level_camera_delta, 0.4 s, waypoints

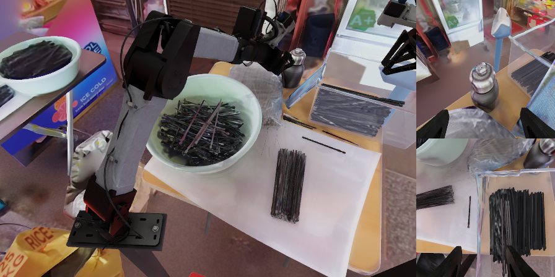R 411 353 498, -54 84 10, 45 18 88, 50. L 215 440 681, 77 44 46, 51 2 -86, 84. Camera 574, -2 78 63, 100 3 0

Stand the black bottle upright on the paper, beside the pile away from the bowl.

R500500500500500500499 L519502516500491495499
